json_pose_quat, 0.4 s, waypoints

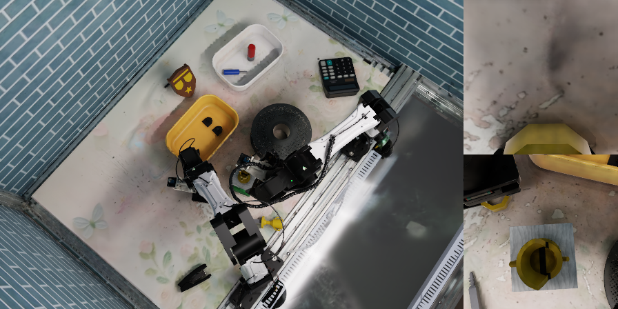R 189 77 166, 51 14 -85, 24 -97 -2, 93. L 303 184 15, 0 -1 -100, 51 -86 1, 49. Camera 72 344 1417, 17 -21 -96, -79 -62 0
{"right": {"position": [0.189, 0.077, 0.166], "rotation": [0.041, -0.954, -0.114, -0.273], "gripper": 0.093}, "left": {"position": [0.303, 0.184, 0.015], "rotation": [0.003, 0.965, 0.262, 0.001], "gripper": 0.049}}

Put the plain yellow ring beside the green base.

{"right": {"position": [0.178, 0.068, 0.151], "rotation": [0.034, -0.958, -0.125, -0.257], "gripper": 0.094}, "left": {"gripper": 0.007}}
